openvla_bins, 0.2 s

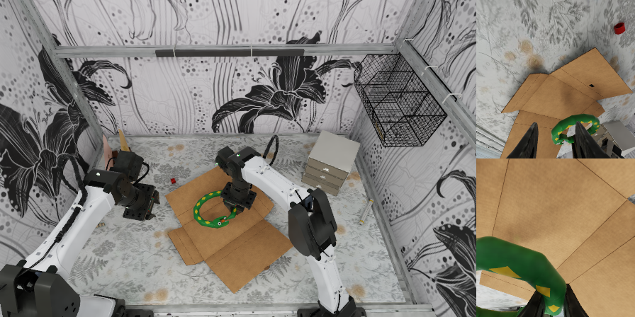R -10 174 892, -14 71 69, 91 36 -19, 19. L -258 155 820, 22 41 88, 20 -91 37, 39. Camera 910, 0 -63 -78

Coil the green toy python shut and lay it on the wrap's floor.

131 128 133 128 124 122 0 100 128 137 116 103 123 111
